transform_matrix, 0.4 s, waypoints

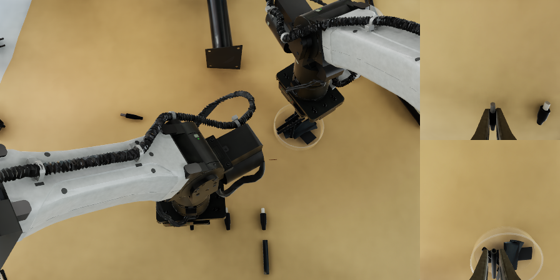R 358 -162 35, 7 -11 -99, -85 -53 1, 13. L 164 40 24, -3 4 -100, 8 -100 -4, 8. Camera 2 -3 711, 40 2 -92, 1 -100 -1
right matrix: 0.528 -0.846 0.066 0.358 -0.839 -0.533 -0.114 -0.162 0.132 0.005 -0.991 0.035; gripper: 0.013
left matrix: 0.996 0.082 -0.027 0.164 0.083 -0.996 0.042 0.040 -0.024 -0.044 -0.999 0.024; gripper: 0.008

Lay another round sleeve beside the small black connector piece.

right matrix: 0.529 -0.846 0.067 0.358 -0.838 -0.533 -0.114 -0.162 0.132 0.005 -0.991 0.035
left matrix: 1.000 0.003 -0.003 0.162 0.003 -1.000 0.014 0.033 -0.003 -0.014 -1.000 0.018; gripper: 0.003
